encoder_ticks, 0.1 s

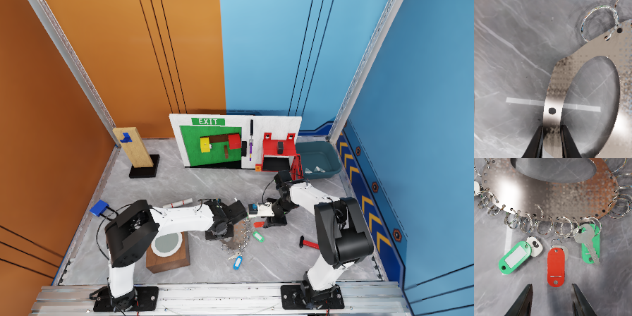R joints 12 95 53 -44 -27 -82, 255 -171 40, -5 46 -89, 100 9 -1, 39. L joints -59 113 73 -45 -11 -65, 220 6 14, 21 4 -98, 10 -99 -2, 20. Camera -123 -69 888, 64 0 -77, -1 -100 -1
2184,3130,2656,1546,1741,1118,39,1372,3332,2876,1536,1918,1313,20

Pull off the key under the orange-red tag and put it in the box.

2203,3141,2634,1598,1744,1145,39,1371,3330,2870,1555,1926,1311,11
